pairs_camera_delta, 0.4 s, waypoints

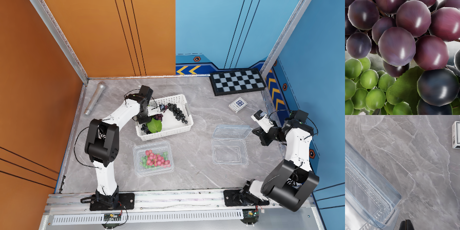R 386 79 905, -42 -1 91, 74 -59 34, 0. L -152 13 1049, -2 27 96, 30 92 -25, 36. Camera 976, -1 -50 -86

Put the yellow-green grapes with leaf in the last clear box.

R: position x=+0 y=+0 z=+0 | L: position x=-2 y=+4 z=+11 rotation rx=-0.2 ry=+0.5 rz=+0.7 grip=-1
